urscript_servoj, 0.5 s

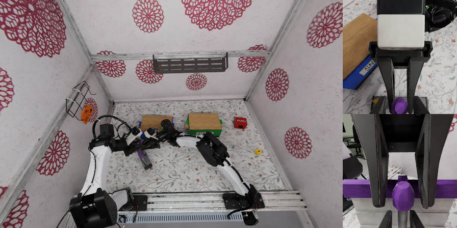R joints 48 141 99 37 -72 -3, 257 233 150, -51 86 -4, 86 51 -1, 22. L joints 14 68 56 -58 48 64, 256 239 192, 39 -67 -64, -86 -51 0, 35. Camera -115 52 888, 64 1 -77, -2 -100 -3
servoj([0.8462, 2.4695, 1.7299, 0.6514, -1.2521, -0.0522]) # right
rq_move(194) # right
servoj([0.2433, 1.1921, 0.9729, -1.0057, 0.8294, 1.1101]) # left
rq_move(159) # left

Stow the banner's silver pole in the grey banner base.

servoj([0.8462, 2.4695, 1.7299, 0.6553, -1.2500, -0.0522]) # right
rq_move(225) # right
rq_move(189) # left
